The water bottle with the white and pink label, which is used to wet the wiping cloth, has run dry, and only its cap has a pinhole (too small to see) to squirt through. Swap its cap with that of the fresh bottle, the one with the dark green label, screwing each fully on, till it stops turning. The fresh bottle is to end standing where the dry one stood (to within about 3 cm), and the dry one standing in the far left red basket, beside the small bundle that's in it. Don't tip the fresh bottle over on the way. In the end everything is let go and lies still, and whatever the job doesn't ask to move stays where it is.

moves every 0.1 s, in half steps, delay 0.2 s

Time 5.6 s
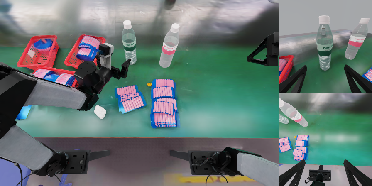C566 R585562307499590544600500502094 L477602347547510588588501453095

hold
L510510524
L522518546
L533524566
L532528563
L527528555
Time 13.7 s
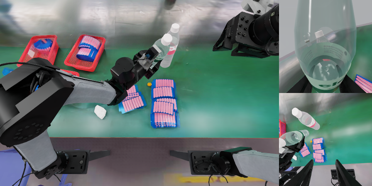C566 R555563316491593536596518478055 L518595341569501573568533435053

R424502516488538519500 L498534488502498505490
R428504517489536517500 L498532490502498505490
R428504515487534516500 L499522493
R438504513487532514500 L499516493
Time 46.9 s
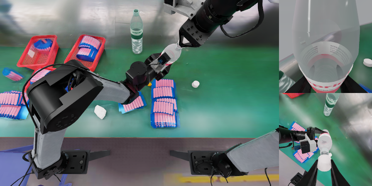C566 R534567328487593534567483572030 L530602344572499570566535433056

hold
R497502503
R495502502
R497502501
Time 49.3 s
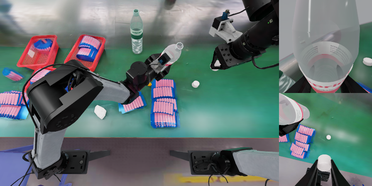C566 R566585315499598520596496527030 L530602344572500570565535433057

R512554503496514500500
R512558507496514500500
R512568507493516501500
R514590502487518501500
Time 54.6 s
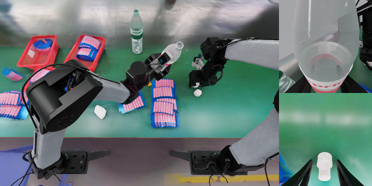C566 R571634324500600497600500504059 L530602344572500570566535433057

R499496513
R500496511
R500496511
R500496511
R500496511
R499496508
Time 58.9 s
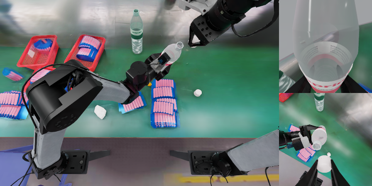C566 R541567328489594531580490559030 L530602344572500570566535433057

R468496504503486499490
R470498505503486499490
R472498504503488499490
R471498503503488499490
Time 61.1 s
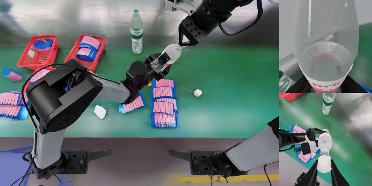C566 R534569329487594531573488567030 L530602344572500570566535433057

R494512515508496506490 L498490499504500495500
R493520512505498504490 L498488499504500495500
R491522511502498505490 L501488498504500495500
R493520510 L501496498
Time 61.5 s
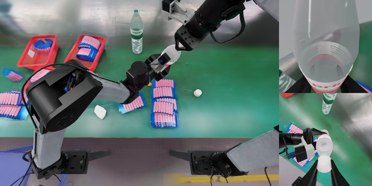C566 R533575332487594533571486569030 L530603344571502570565535433057

R495516507499512508490 L502492496
R497514503495526513490 L504490495
R499512502491538516490 L507488494504504495500
R499510502490544519490 L507486494504504495500
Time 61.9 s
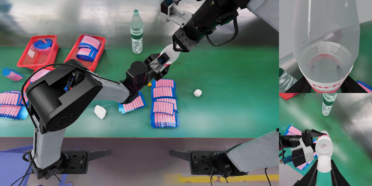C566 R533576333485593535573486567030 L529604345570502571566535434057

R499510502489548521490 L507486494504504495500
R499510502489550521490 L507488494504502495500
R502506501484578532490 L507490494503502497500
R503500497478608543490 L507490494
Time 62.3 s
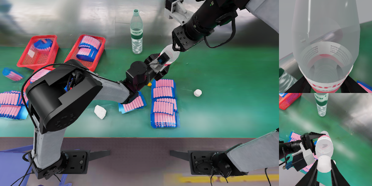C566 R532577333485593535585494552030 L529603345570502571566535434057

R506496496474630552490 L507492494
R507492494471644557490 L504494495
R509494495469650558490 L504494495
R508496497468654560490 L503496497
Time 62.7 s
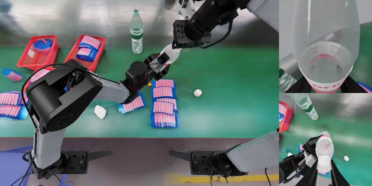C566 R532576333484593535599517499030 L529603344570501571566535434057

R507498499474634552490
R506498502479612543490
R505500504486586533490
R506500507489570526490 L497500503
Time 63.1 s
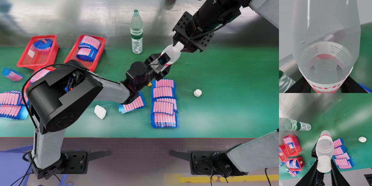C566 R532576331484593533578532446030 L530602343572500570566535433057

R504498510493556521490 L492498508501494498500
R503498512497544518490 L492498509501492498500
R503498512498536514490 L492498509501492498500
R503498512499530513490 L492498509501492498500
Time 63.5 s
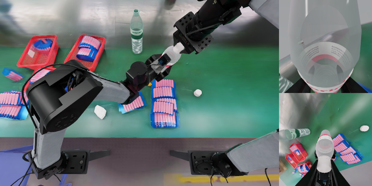C566 R532576330485594532561534428030 L531602342574500567563535431057

R503496512500526511490 L491498511503492499500
R503496512500526511490 L491498511503494499500
R502496512501524509490 L491498511501494498500
R502496512501522509490 L492498509
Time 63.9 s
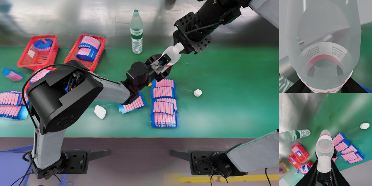C566 R532576330485594532558534426030 L531602342573500568564535431057

R500498511501520509490 L492498509
R500498511501516507490 L492498509
R500498511501514507490 L492498509
R501498509502510505490 L492498508
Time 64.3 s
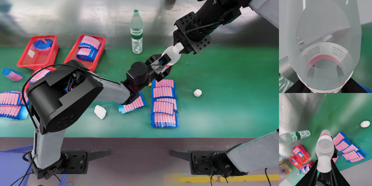C566 R532576331485594532554535424030 L531602342573500568564535431057

R501498507501508503490 L495498507
R503498508 L496498505
R504498506
R505498504
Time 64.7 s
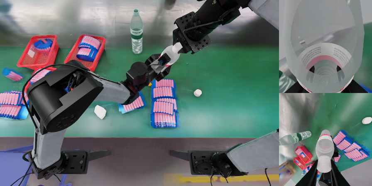C566 R531576331483593532549536420030 L530602343571500570566535433057

R507498505502496494490 L504500495
R507498503502494494490 L507502494
R507498503502494494490 L507502494
R507500503502494494490 L506502496
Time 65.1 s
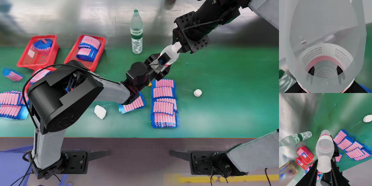C566 R531576331482593533546537419030 L530602344570499571567535434057

R507500503502494494490 L506502496
R506500502502494494490 L507502494
R506500502502494494490 L505504493
R506500500502494494490 L505504493
R506502500502496494490 L505504493
R504502500500496494490 L505506493
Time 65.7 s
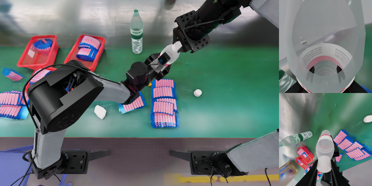C566 R531575332482593533547537420030 L530601344570498571567535435057

R504502500500496494490 L504506495
R504502500502496496490 L502504494
R504502500 L502504494
R504502500 L504506495
R504502500500498496517 L504504495
R504502500500498496517 L504504495
R504502500500500496515 L504504495
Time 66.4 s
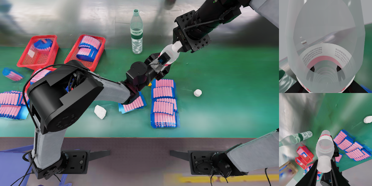C566 R531575332482593533548537420030 L530601344570498571567535435057

R489504485494498504500 L498512499498500506500
R478504475490496509500 L496518505495496507500
R479504474490496509500 L496518505495496507500
R482494471490496509500 L496518505495496507500
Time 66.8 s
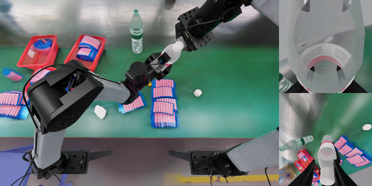C566 R535575335488592538548539421045 L531600343573495569566534433057

R487482469491498507500 L496518505495496507500
R499458467493498506500 L496516505495496507500
R505438467 L497512503498496506500
R526458463497494497500 L497506503
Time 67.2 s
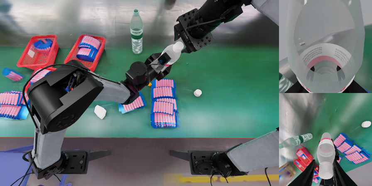C566 R533573333485592535549538421045 L531601343573498569565534432057

R548488459494488489500
R570514453493478482500 L480494507498496499500
R588506451496472479500 L465488511497494497500
R582492454503472482500 L460486511495492496500
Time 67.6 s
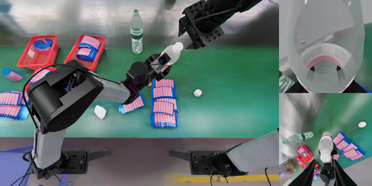C566 R537570329487594532554534423045 L530602343572500570566534433057

R573490457505468483500 L437472521491488490500
R565500458503468482500 L423454528491484485500
R568508463504466480500 L411444532490482483500
R563516468504468480500 L408442533488482482500
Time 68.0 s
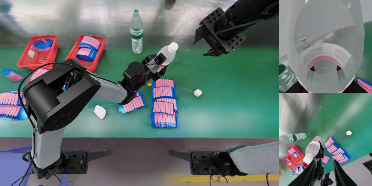C566 R549570324490595531564530429045 L525604345569503572568532434057

R557516474506466481500 L409450531486482481500
R550518480508466482500 L412460528484482482500
R535508489508474486500 L439476515486488487500
R529512493505474489500 L439480515486488487500
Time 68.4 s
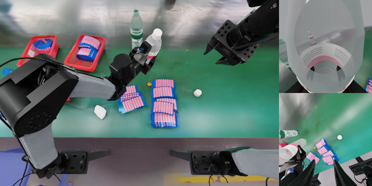C566 R558575318494596528576522439045 L510597351561502579577524440057

R526514494501474492500 L432478517486488487500
R531524489497472492500 L417476521484486487500
R522516490498478495500 L434474518488488488500
R513520490497474497500 L435472516488490486500
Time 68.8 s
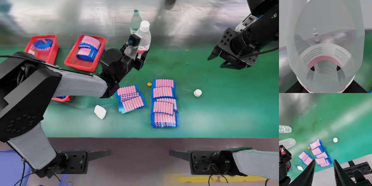C566 R564580317497597525585516449045 L498594356553506584583516447057

R510526491494472498500 L436476512487490486500
R514538488490470498500 L425480514482488486500
R510528491494476500500 L440484509486492487500
R505538493492476499500 L434482511489490489500
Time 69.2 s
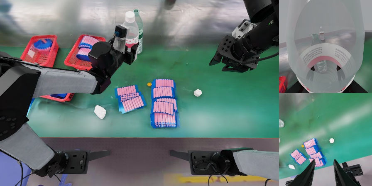C566 R567584315497598520591511459045 L487591359546508588588509453057

R503548497490474498500 L433484509491490492500
R504560495488470497500 L424486509489488491500
R503546497490478498500 L440486507492492492500
R503544497492476499500 L439482507494490493500
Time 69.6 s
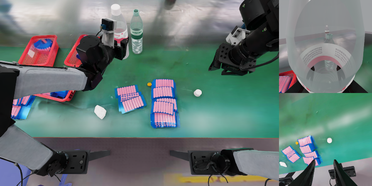C566 R568589314498599516595507469045 L478588363540510591591505459057

R504544500492476499500 L437484506496490494500
R508558497488472497500 L423484507498488495500
R506546496489478500500 L438486504498490495500
R506546496490478498500 L436486503500490496500
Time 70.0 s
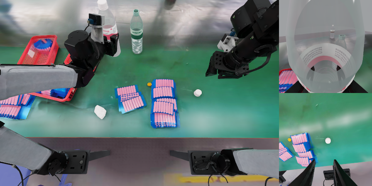C566 R569596314498599510598504480045 L467586365533511594594503467057

R506548496490476498500 L436486503500490496500
R507558494486472496500 L422484504500486496500
R505548493488478497500 L438484502500490496500
R507548494492482499500 L435482501500488496500
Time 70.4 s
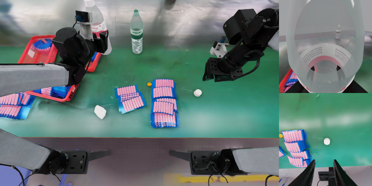C566 R570605313499600503600502493045 L453585368524512596597502476057

R507548494494486498500 L435484501500488496500
R509560493493486497500 L421484501500486496500
R507548494493490497500 L436486501500488496500
R506544496496494498500 L435486499502488496500
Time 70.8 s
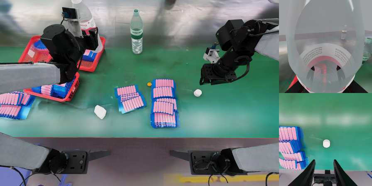C566 R570611313499600501600501501045 L444583369516512598599502483057

R504540500 L434486496502488496500
R503548497 L421484497502486496500
R503538497 L436484497502490496500
R503524497 L434484496502488496500
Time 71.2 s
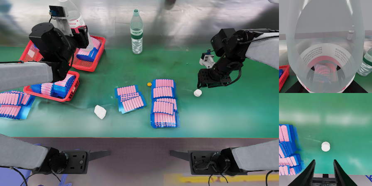C566 R570619313501600499600499504045 L430582371507512599600502493057

R503510497 L437486495502490496500
R504506495 L424484494503486497500
R504506491 L440482494504490495500
R505506489 L436480492504488495500
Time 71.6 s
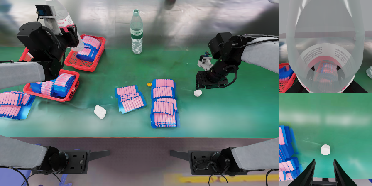C566 R570621314501600500600499505045 L418583371498513599600502502056

R502504490 L434478492506488496500
R501502492 L423478491505486498500
R500500496 L439478491505490498500
R500500496 L438478493505490498500
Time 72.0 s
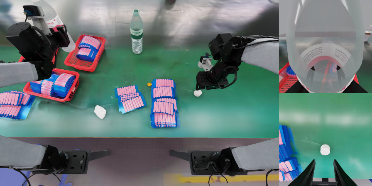C566 R571622313501600499600499504045 L406583370489513598599502511056

L438478493505490498500
L424476494505486498500
L439476496505490498500
L435474499507490499500
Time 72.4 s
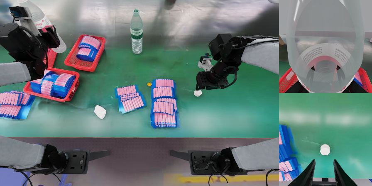C566 R571622313501600499600499504045 L397583369482514597598502518056

L434474502507490499500
L420476503507486499500
L436482503505490498500
L435494505503488497500
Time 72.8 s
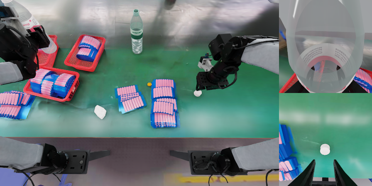C566 R571622313501600498600499504045 L383580367472512595596502527056

L432506506502488496500
L419508507500486496500
L433506504502488496500
L440522503502490496500
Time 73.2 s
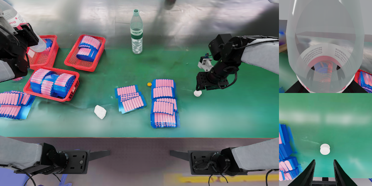C566 R571622313501600498600499504045 L374579367466511593594502534056

L446540505503490497500
L447548508503490497500
L458560506505494498500
L474556506509496499500
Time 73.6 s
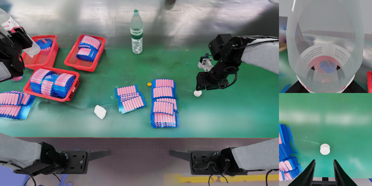C566 R571622313501600498600499504045 L363587366460515590591502541056

L489536506514500502500
L497538503512500503500
L500540500511500500500
L500542500511500500500
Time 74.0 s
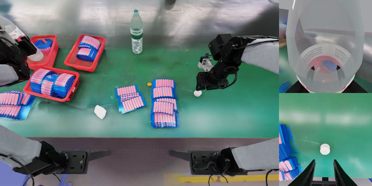C566 R571622313501600498600499504045 L360596366458515589591502542056

L501542498509500499500
L501530498507500499500
L502522496506500500500
L501516498506500500500
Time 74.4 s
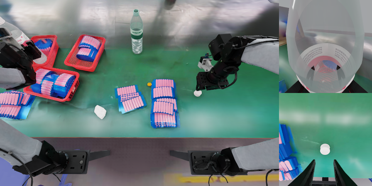C566 R571622313501600498600499504045 L360603367458514590591502542056

L501520498507500499500
L502526496
L502530496
L502530494
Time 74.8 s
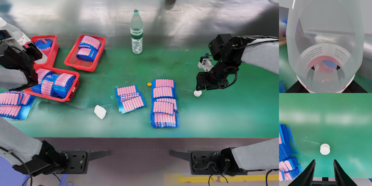C566 R571622313501600498600499504045 L360603367458512590591502542056

L502530494
L502524494
L502520494
L502514496
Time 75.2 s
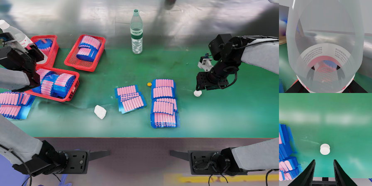C566 R571622313501600498600499504045 L360606367458512590591502542056

L502512496
L502514494
L502514494
L502514496
